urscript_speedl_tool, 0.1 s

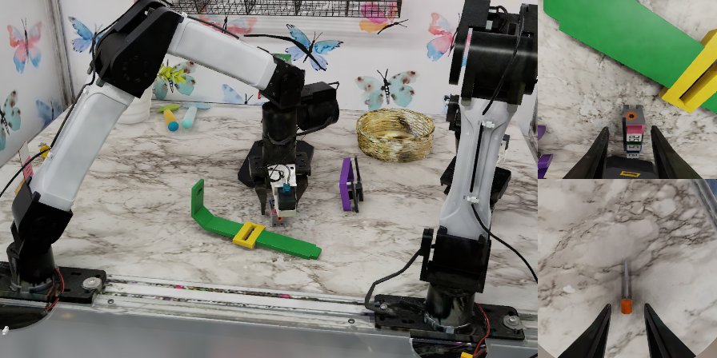R 371 594 976, 25 92 31, 78 0 -63, 42. L 18 590 973, 1 100 1, -99 1 -10, 49. Camera 617, 0 48 88, 100 0 0

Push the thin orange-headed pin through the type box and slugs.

speedl(in_tool([0.000, 0.000, 0.000, 0.00, 0.00, 0.00]), a=5) # right
rq_move(139) # right
speedl(in_tool([-0.003, -0.002, 0.016, 0.00, 0.00, 0.00]), a=5) # left
rq_move(118) # left
